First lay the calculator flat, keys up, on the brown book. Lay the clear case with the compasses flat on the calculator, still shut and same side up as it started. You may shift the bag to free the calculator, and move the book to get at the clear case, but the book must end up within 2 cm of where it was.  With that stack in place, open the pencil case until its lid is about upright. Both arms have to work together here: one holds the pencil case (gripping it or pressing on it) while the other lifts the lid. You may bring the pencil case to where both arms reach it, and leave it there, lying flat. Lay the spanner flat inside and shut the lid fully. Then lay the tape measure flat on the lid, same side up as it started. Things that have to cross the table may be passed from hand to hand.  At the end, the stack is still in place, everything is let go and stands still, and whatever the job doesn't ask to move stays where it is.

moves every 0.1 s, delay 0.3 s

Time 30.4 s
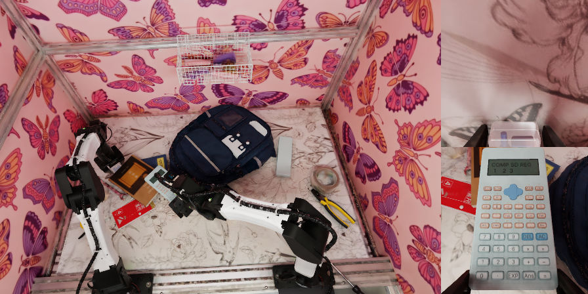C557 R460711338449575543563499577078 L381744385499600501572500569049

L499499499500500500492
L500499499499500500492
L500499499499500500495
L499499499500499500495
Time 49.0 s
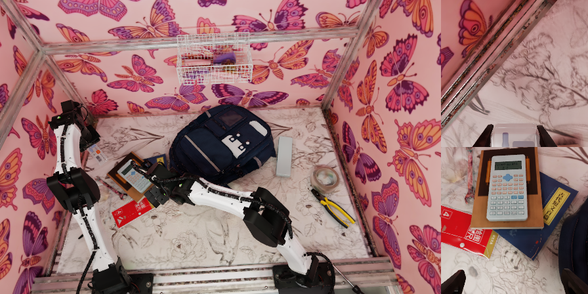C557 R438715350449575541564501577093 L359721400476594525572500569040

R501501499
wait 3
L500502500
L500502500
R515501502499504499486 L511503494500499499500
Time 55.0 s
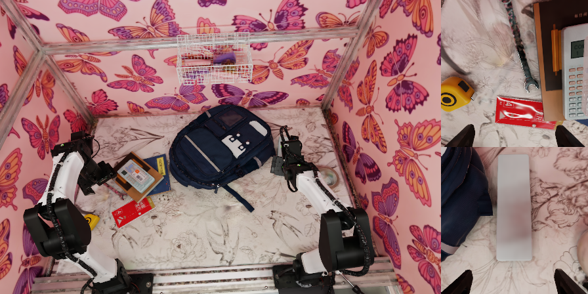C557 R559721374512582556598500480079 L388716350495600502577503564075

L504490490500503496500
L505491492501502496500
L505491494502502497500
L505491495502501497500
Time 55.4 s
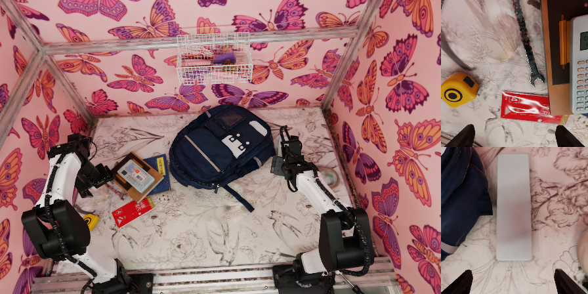C557 R559721374512582556598500480079 L387716347496600499578503563075

L504492495502501497500
L504492496501501497500
L504493496501501497500
L503496497
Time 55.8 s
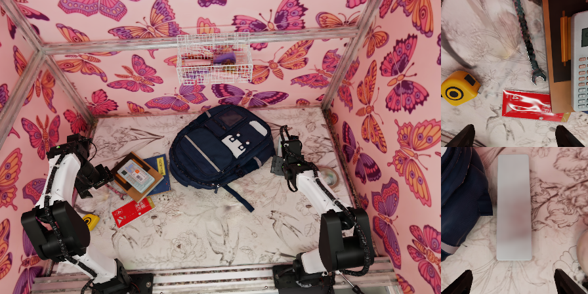C557 R559721374512582556598500480079 L387715347497600499578503562075

L502498499
hold
hold
hold
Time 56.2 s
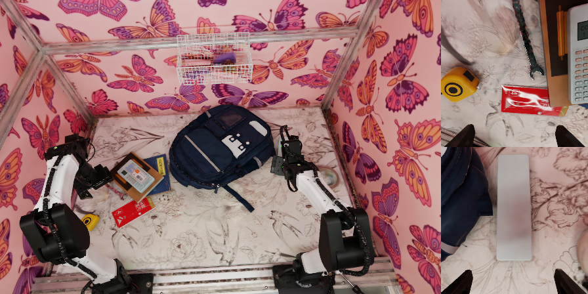C557 R559721374512582556598500480079 L388714346499600500579501561075

hold
R501511503503500502495
R502521507507500503495
R503533510510500505500
R503536511511500506500
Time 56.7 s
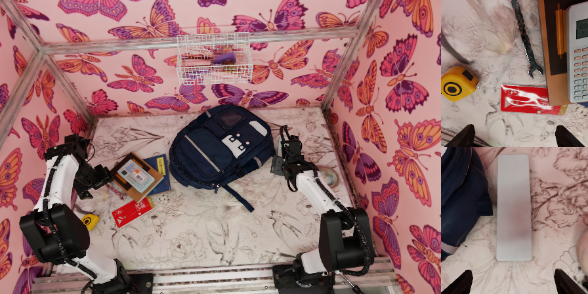C557 R559721374512582556598500480078 L388714345500600500579500561075

R502522513511500505500
R501512516512500504500
R500508516512499504500
R501510510509500503500
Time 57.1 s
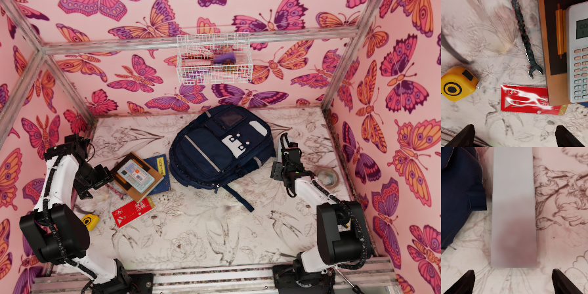C557 R559732374509581558598504480075 L388714345500600500579500561075

R502512506506500502500
R501509505505500502500
R501509504505500502500
R502508502503500502500
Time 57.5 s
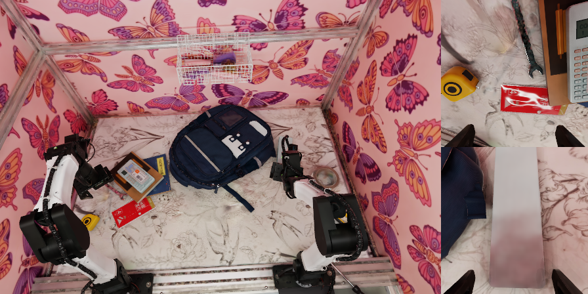C557 R559736377506577564598508481075 L388714345500600500579500561075

R502508500
R503508500
R502510500
R503512499
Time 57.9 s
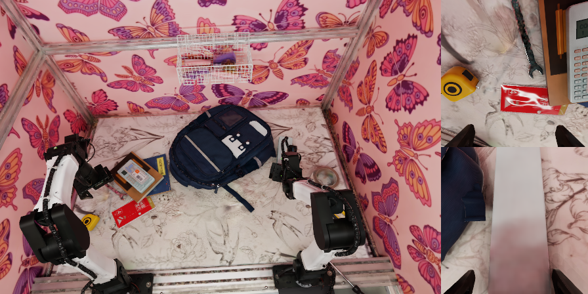C557 R559739378505576565598509481075 L388714345500600500579500561075

R502509498
R502505498
R502502499
R502503498
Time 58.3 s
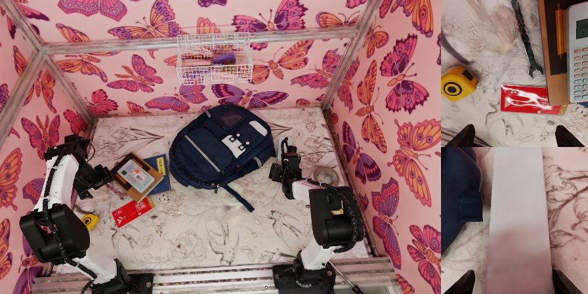C557 R559741379505576565598510481075 L388714345500600500579500561075

R502503497
R502503497
R501501499
hold
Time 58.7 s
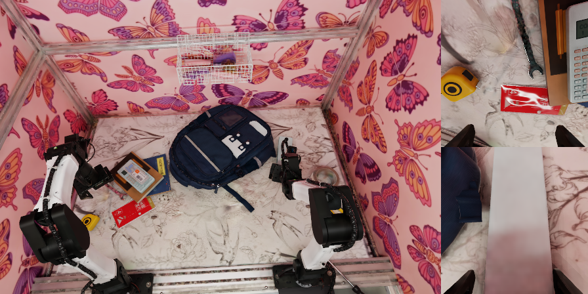C557 R559741379505575566598510481075 L388714345500600500579500561075

hold
hold
hold
hold
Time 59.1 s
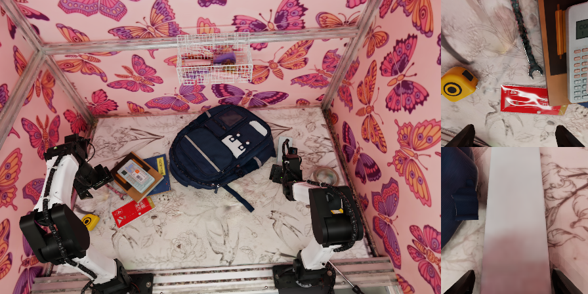C557 R560742379505574567598511481075 L388714346500600500579500561075

R501501499500500499495
R501501499500500499495
R500501500500500500495
R500500501500500500495
R500499501500500500495
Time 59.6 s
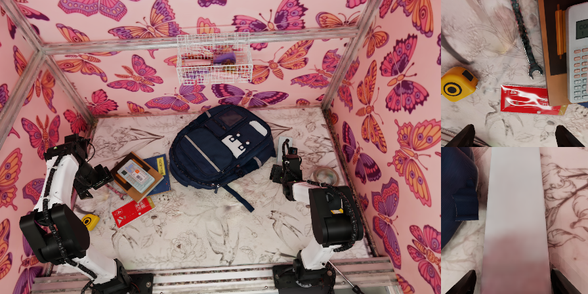C557 R560742379505574567598511481071 L388714346500600500579500561075

R500500501500500500495
R500499501500500500495
R500500501500500500495
R500499501500500500495
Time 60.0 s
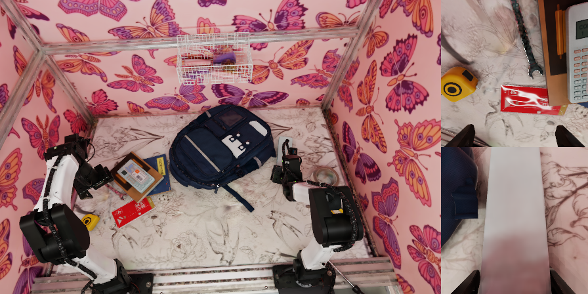C557 R560742378505574567598510481064 L388714346500600500579500561075

R500499501500500500495
R500499501500500500495
R509494499500500500508
R518489497
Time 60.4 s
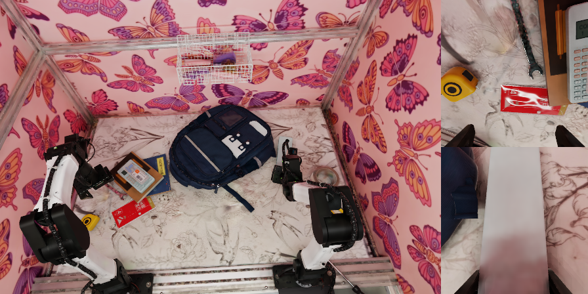C557 R560742378505574567598510481061 L388714346500600500579500561075

R518476497
R511462498
R501450502
R497444505503498500500
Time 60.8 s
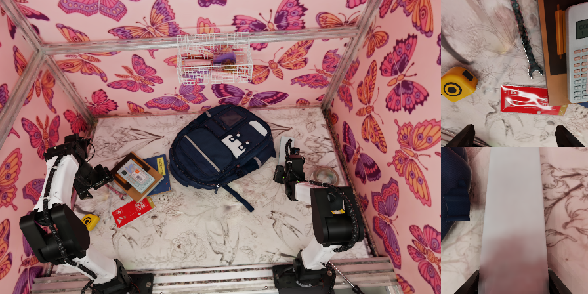C557 R563742378506575566597510480061 L388714346500600500579500561076

R495447500501498500500
R493453494
R483461486498496500500
R474466480498494500500
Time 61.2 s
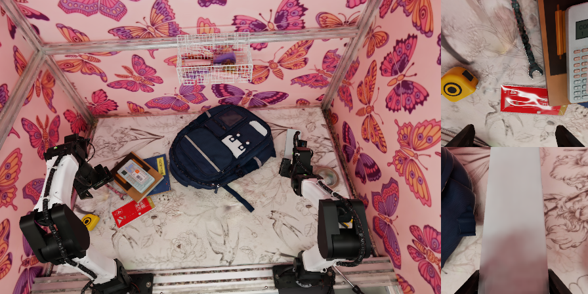C557 R566728380506573568597511479061 L388714346500600500579500561076

R465477474498492500500
R463484473499492500500
R464489473499493500500
R466495471499495500500
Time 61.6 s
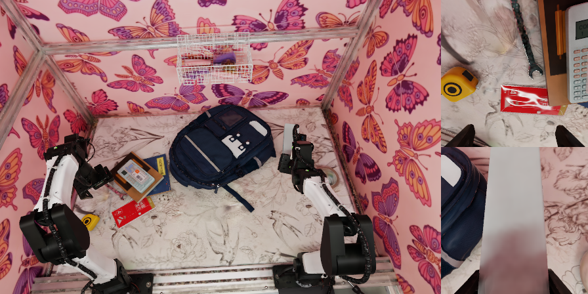C557 R561718377503574567598510485061 L388714346500600500579500561076

R468500469498496499500
R468500469499496499500
R470499470499497499500
R471498472500497500500
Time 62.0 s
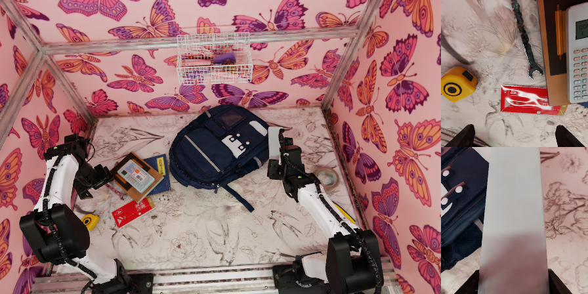C557 R547714369494575566599511497061 L388714346500600500579500561076

R472498472500498500500
R472499472500498499500
R472498472500498499500
R473498473500498499500
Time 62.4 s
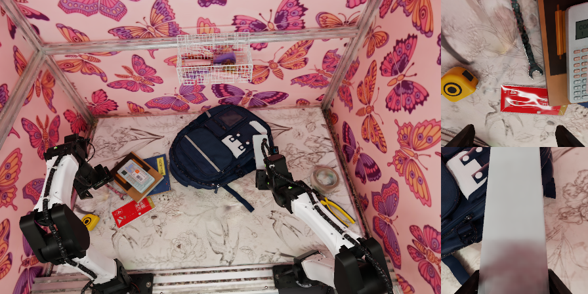C557 R535714360488575565599511506061 L388714346500600500579500561076

R474499473500498499500
R474498474501498499500
R474497474501499499500
R474496476501499500500
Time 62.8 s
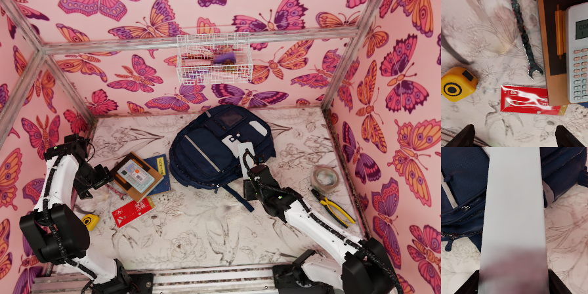C557 R523714351482576562598510515061 L388714346500600500579500561076

R474496477501499500500
R473495479502499500500
R471492480502499500500
R469490481503499500500
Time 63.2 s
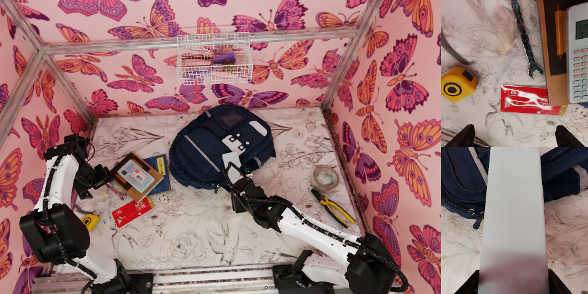C557 R512716341477577559596510524061 L388714346500600500579500561076

R470490482503499500500
R470491482503498500500
R471492482503498500500
R470491481503498501500
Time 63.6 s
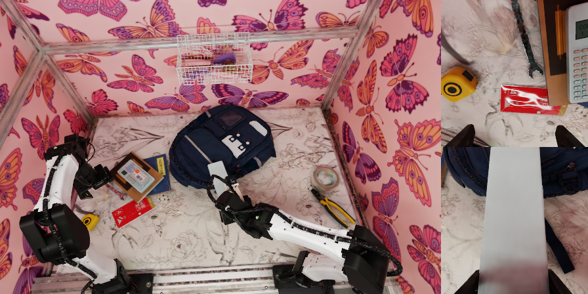C557 R501716332473578556594510532061 L388714346500600500579500561076

R469491481503498501500
R469491481503498501500
R469491481503498500500
R469491481503498500500
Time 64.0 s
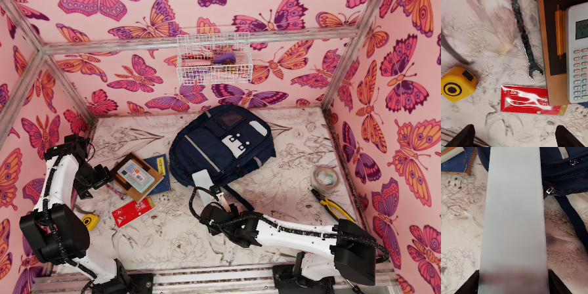C557 R490716324468578553591510540061 L388714346500600500579500561076

R469491481503497500500
R470492481503497500500
R470492481503497500500
R470492480503497500500
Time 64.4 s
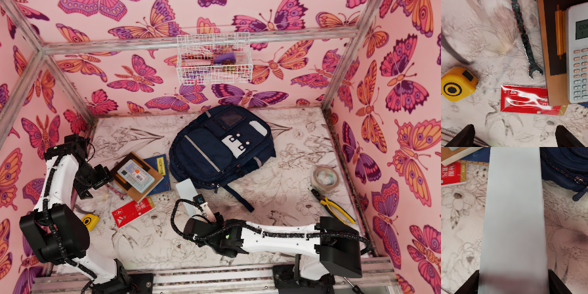C557 R478716315464579550588511547061 L388714346500600500579500561076

R469492480503496500500 L510504495
R469492480503496500500 L521507490
R470496481503496500500 L531511484
R470500480503496500500 L538513481
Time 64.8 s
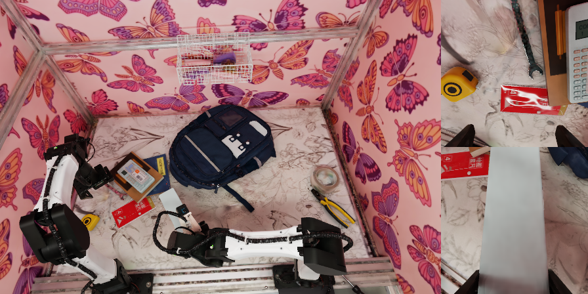C557 R466716307460579546584511554061 L388714346500600501579500561076

R477512485502497500500 L538513482
R481522489502498501500 L536514483
R490529496503500502500 L535515483
R495534500502501503500 L535515483
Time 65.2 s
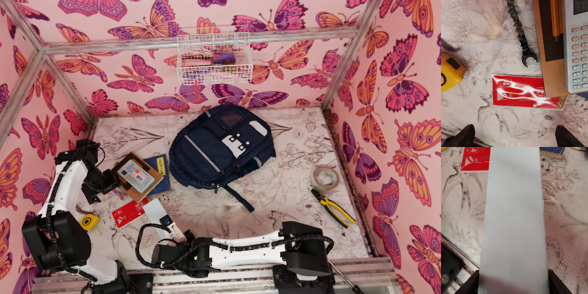C557 R456718299457579543579511560061 L397716341500600500580500560076

R500535501502501502500 L535515482500497500500
R499532502502501503500 L535515482500497500500
R497522502502501504500 L535516482500496500500
R497514503502501504500 L534516482500496500500
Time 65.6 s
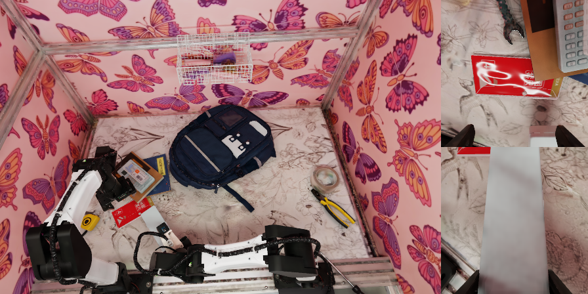C557 R454729298457580542578509561061 L409720337500600500581500559076

R497505503502501503500 L523512486499496500500
R498504503502501503500 L519511488499496500500
R500506502 L518510488500496500500
R502509502 L519511486
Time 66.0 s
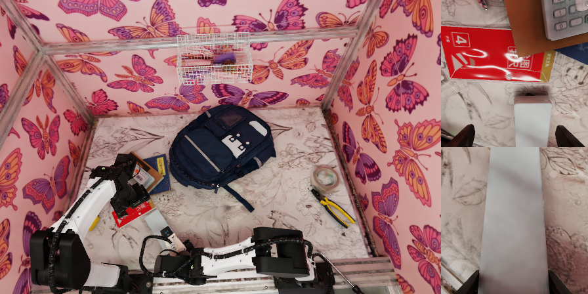C557 R454737298457580542578510561061 L420724332500600501581500559076

R503508502 L516509487
R503507502 L512508489
R503506502 L509508490
R503506502 L509508489
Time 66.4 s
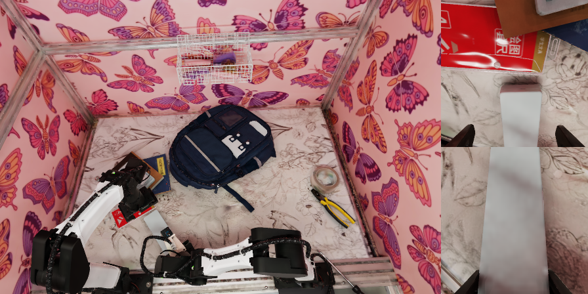C557 R453739298455579542578512561061 L427726330500600501580499560076

R504507502 L508508489
R505508502502501498500 L508508489
R506508502502501498500 L507508489
R507509502502501498500 L507507490
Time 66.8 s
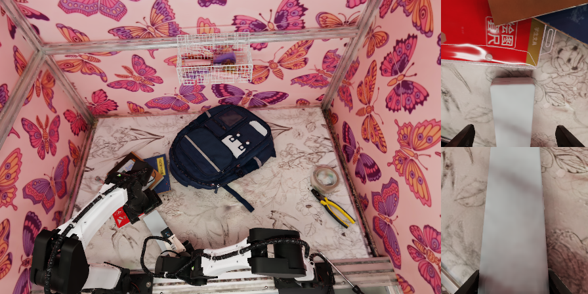C557 R452740298454578542578513561061 L430727329501600502579498561076

R507508502502501497500 L504506491
R508507501502501497500 L501506491
R508506502502501497500 L499505492
R508505502502501497500 L499505492
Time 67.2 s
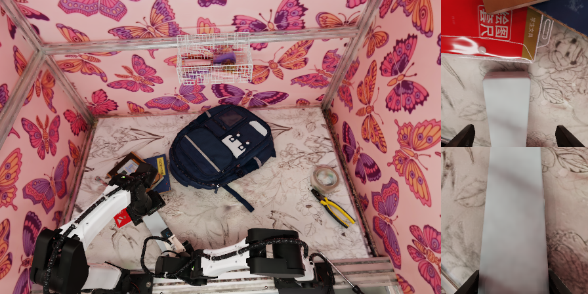C557 R452741298453577542578514561061 L433728328501600502579498561076

R508505502502501497500 L499505492
R508505502502501497500 L499505492
R508505502502501497500 L499504493
R507504503502501497500 L500502496
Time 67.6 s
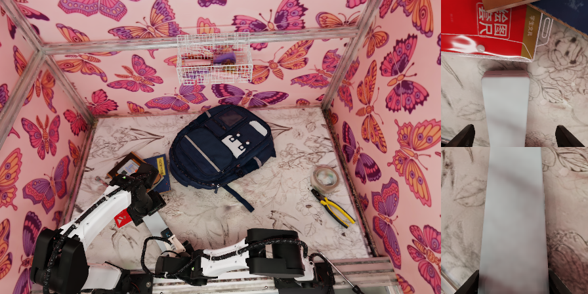C557 R452741298453577542578513562061 L433728328501600502579498562076

R504502502
R503501502
R503501501
R502501501
